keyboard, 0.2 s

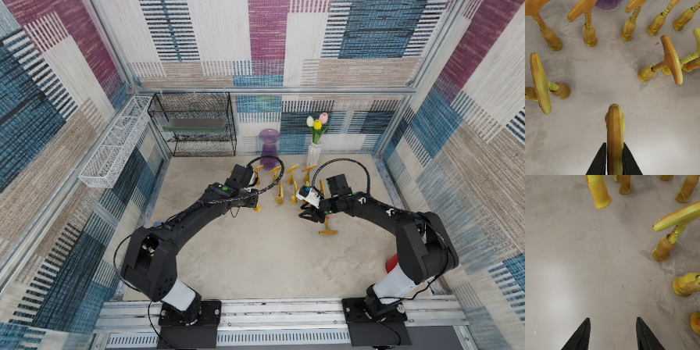R 151 778 442, -72 67 19, 34 11 93, 37. L -51 717 470, 26 82 51, 96 -14 -25, 12. Camera 883, -1 78 63, 100 1 0

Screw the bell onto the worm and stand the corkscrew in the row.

R> d31 f10 s9 k8 e18 l8 x1 L> d5 f3 w32 k8 q7 j5 x12
